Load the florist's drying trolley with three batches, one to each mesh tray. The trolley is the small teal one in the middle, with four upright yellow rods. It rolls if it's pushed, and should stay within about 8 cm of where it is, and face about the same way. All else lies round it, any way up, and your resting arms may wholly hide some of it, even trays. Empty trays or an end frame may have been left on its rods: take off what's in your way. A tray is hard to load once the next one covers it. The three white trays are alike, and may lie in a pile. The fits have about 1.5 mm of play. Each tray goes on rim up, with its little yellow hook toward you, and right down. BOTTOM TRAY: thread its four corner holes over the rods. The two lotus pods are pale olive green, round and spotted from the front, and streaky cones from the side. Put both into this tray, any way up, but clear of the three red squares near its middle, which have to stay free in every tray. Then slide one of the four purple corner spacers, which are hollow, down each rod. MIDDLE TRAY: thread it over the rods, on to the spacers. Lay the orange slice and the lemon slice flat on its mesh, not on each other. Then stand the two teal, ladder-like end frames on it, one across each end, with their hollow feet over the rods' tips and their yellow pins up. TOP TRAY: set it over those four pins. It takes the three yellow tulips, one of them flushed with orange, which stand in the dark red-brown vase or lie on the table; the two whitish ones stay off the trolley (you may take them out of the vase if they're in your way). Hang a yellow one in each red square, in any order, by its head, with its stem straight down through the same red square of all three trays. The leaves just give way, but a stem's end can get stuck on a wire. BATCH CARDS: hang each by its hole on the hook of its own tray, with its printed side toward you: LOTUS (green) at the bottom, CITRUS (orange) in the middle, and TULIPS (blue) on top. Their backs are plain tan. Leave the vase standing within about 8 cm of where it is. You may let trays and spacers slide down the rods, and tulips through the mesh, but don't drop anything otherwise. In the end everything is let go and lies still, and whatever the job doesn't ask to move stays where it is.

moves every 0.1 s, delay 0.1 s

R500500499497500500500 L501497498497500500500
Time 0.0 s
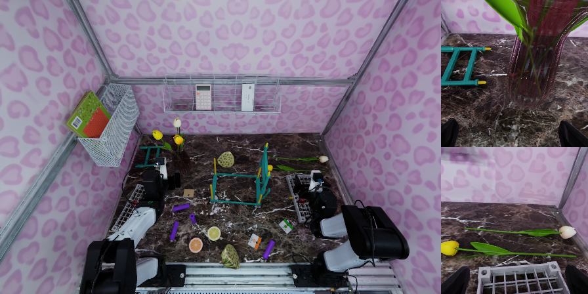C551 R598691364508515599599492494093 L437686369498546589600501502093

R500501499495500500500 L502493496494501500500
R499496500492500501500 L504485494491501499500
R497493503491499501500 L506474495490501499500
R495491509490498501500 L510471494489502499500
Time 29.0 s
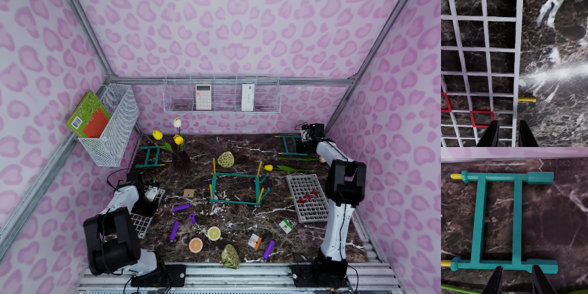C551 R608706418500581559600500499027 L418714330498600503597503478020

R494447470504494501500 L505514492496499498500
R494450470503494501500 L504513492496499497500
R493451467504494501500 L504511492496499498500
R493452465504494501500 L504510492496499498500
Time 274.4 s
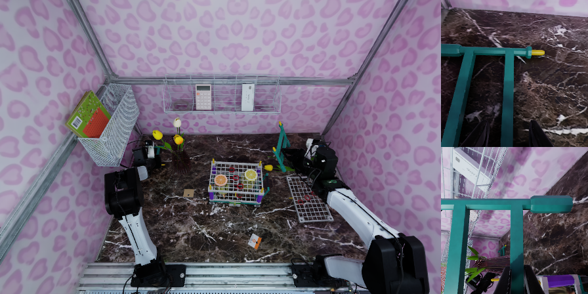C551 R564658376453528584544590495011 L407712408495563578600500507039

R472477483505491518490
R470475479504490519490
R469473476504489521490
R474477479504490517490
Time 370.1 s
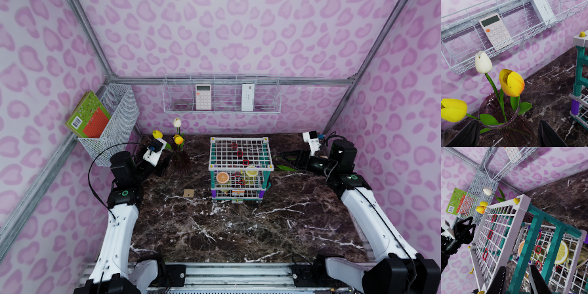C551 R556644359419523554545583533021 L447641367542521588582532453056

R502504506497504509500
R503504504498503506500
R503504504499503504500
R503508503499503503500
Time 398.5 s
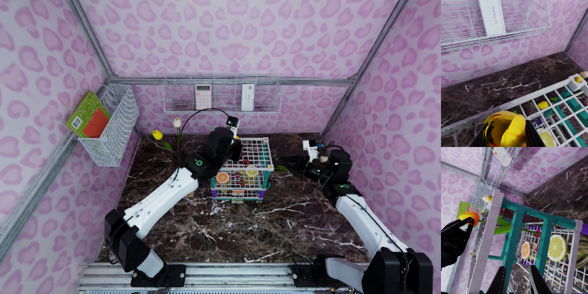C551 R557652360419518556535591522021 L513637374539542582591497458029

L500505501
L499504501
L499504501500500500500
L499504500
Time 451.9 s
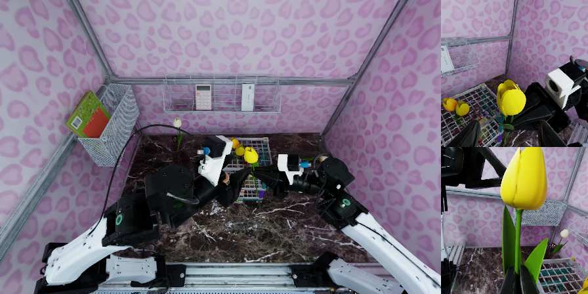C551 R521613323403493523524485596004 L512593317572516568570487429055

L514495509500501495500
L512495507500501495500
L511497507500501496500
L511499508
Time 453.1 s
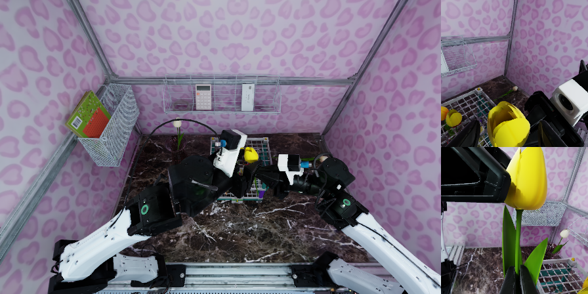C551 R521613323403493523524485596004 L519595323572515568570486429055

L502494502
L502493501
L502494502500500497495
L502494502500500498495
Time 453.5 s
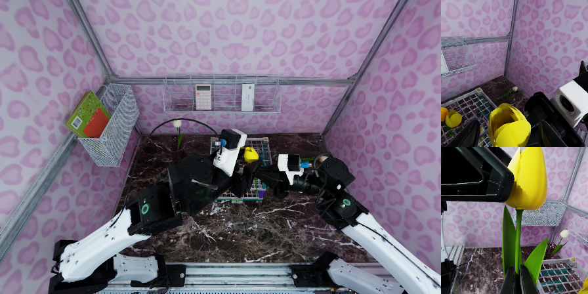C551 R521613323403493523524485596004 L519595323572515568569486429054

L502494501500500498490
L501494501500500498490
L499495500500500498490
L499497500500500498490
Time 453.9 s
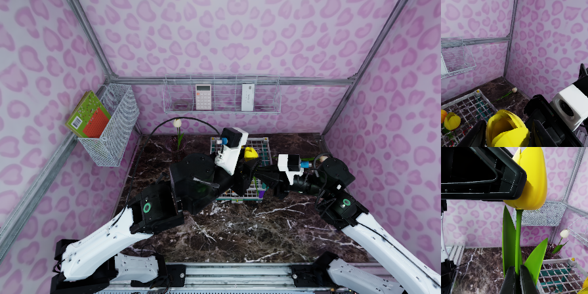C551 R521613323403493523524485596004 L520594324572514568569485429042

L499498499500500499490
L499499499500500500490
L499499500500499500490
L499499500500499500490
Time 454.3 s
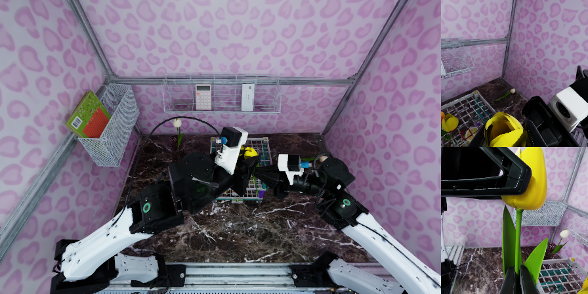C551 R521613323403493523524485596004 L520594324573514567568484429030

L499499500500499500490
L498499500500499500495
L498499500500499500495
L498499500500499500495
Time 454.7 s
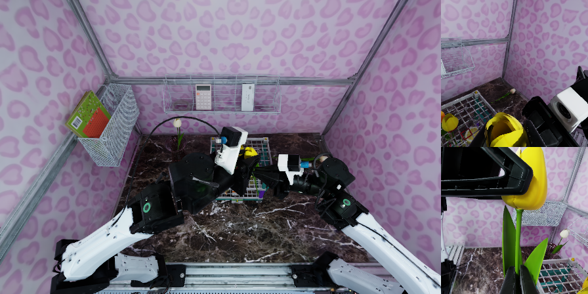C551 R521613323403493523524485596004 L520594324573514567569484429029

L498499500500499500505
L498500501
L498500501
L498500501
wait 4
R500501501499500500526
R500501501499500500526
R500500501499500500516
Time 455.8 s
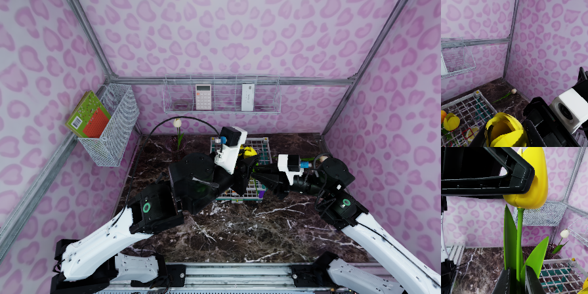C551 R521613323403493523524485596021 L519594324572514568570484430029

L502500497
L503501497
L503501498
L503501498
L502501498
R504500497 L502501498
R509500495500498500500 L502501499
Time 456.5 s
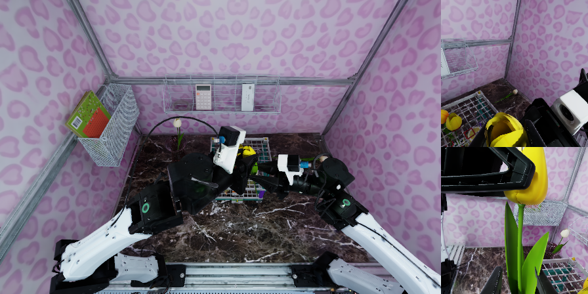C551 R520614323403493523524485596029 L519593324571513569570484431029

R518501490499496500500
R525503486498495499500
R529505488494496499500
R530505491490498499500
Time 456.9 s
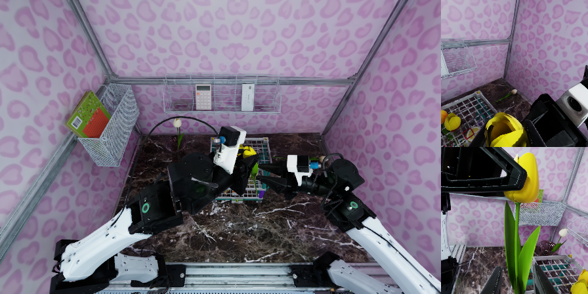C551 R527613322403493522523485596029 L519594324572514568570484430029

R525501500483500500500
R519498507478501500500
R511489512475501502500
R508478513475502503500
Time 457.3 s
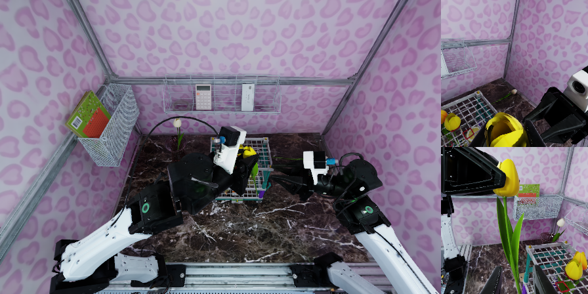C551 R535612323403495525526498597029 L519594324572514568570484430029

R507480514475502504500
R507487517475503505500
R508500518474503505500
R507507518474503505500
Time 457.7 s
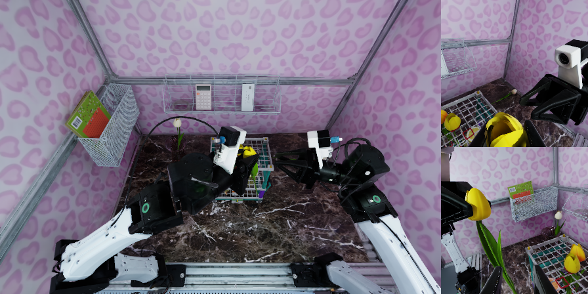C551 R538606329405497530529521593029 L519594324572514568570484430029

R508512519474503506500
R508514518474504506500
R509517518474504506500
R509521519473504506500
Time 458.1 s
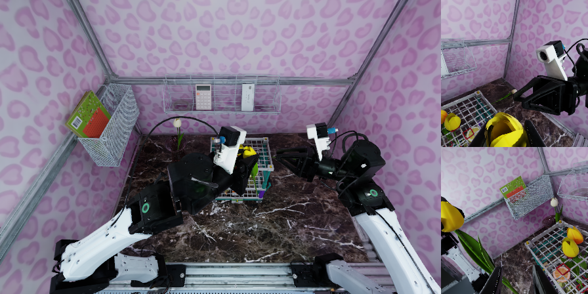C551 R540610335406500535531546583029 L519594324572514568570484430029

R509524520473504507500 L499491500500499499500
R509525520473504507500 L498480498500498497500
R509522518475504507500 L496467497501496495500
R510518516478504507500 L494461496501495493500
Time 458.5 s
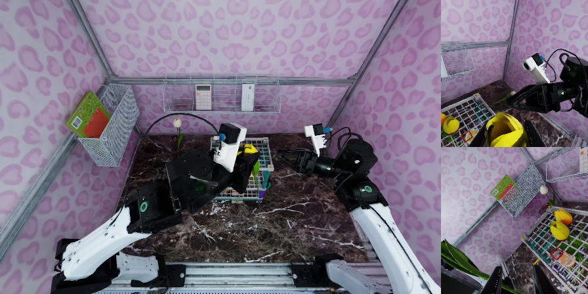C551 R543617341408504539531569566029 L520589323572511568569483430029

R508513512483503506500 L493470499500495494500
R507513510485503506500 L490472501501493495500
R507513511485503506500 L489472501502492495500
R507514511486503505500 L489470500503492495500
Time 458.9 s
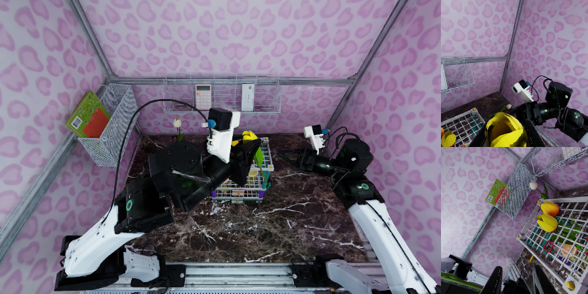C551 R546622344409507542529582549029 L517576322571502571569478432029

R509516513483504506500 L483471502506487497500
R510517513482504507500 L478475504508483499500
R508514510486503506500 L482485506507485502500
R509514510485503506500 L480491507507483504500
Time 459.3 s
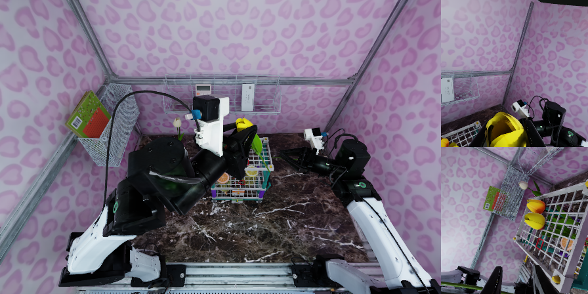C551 R549627348411509545525591531029 L513565320564494577574476437029

R509514510485504507500 L480495506507482506500
R508512508488503506500 L484497503506485506500
R507513508488503505500 L486502503505488505500
R507510507490502504500 L488503502504490504500
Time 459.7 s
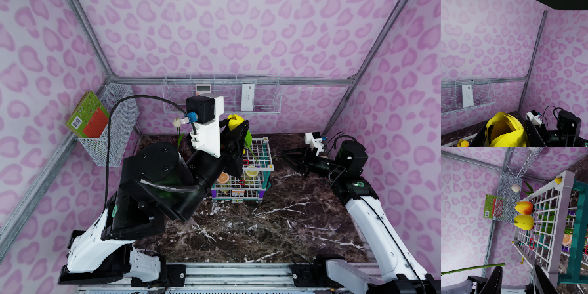C551 R552631351413511547521597515029 L509564321553491584583483446029

R507509507491502504500 L489504501503492503500
R506510506492502504500 L491501500503494502500
R503508503495501503500 L493501501502495502500
R503507503497501502500 L495504501501496502500
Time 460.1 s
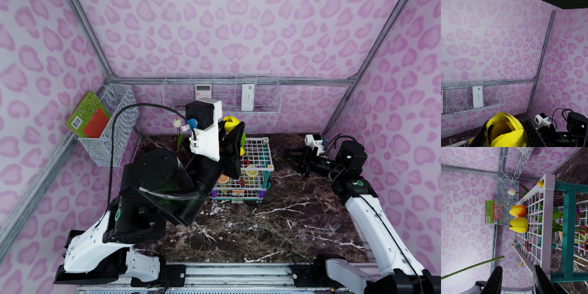C551 R554634352414512549517598505029 L507564321548490587586486451029

R504505504498501501500 L497507502501497503500
R505506505498501501500 L498510502501498504500
R505507504498501501500 L498510502501498504500
R503506503 L497506502501498503500
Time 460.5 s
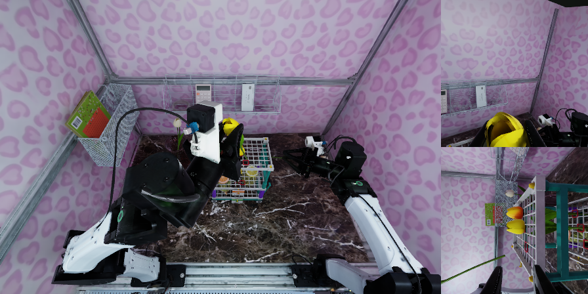C551 R555635353414513550515599500029 L506566321546491588587488453029

R502504502 L497503501
R501501501 L497502501
L497502501
L497502501
